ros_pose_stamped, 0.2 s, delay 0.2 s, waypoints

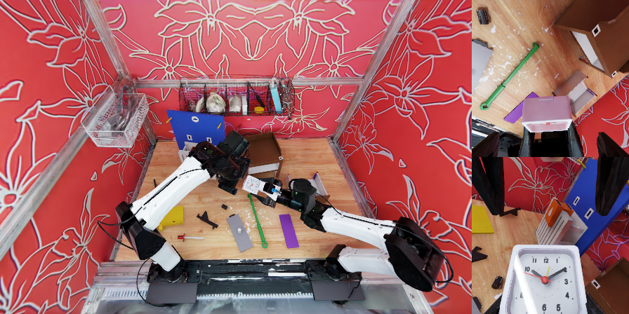R 254 -15 217, 50 85 -15, 81 -39 44, 58. L 254 47 279, 33 -34 -88, 77 -45 46, 84. Camera -153 63 862, 66 0 -75, -1 -100 -1
right_pose: {position: {x: 0.2540, y: -0.0153, z: 0.2173}, orientation: {x: -0.557, y: -0.517, z: -0.622, w: 0.187}}
right_gripper: {position: 0.0583}
left_pose: {position: {x: 0.2544, y: 0.0471, z: 0.2792}, orientation: {x: 0.849, y: 0.469, z: 0.062, w: 0.235}}
left_gripper: {position: 0.0842}

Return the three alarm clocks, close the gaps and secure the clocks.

right_pose: {position: {x: 0.2543, y: -0.0156, z: 0.2209}, orientation: {x: -0.549, y: -0.515, z: -0.632, w: 0.185}}
right_gripper: {position: 0.0517}
left_pose: {position: {x: 0.2529, y: 0.0344, z: 0.2769}, orientation: {x: 0.839, y: 0.488, z: 0.053, w: 0.234}}
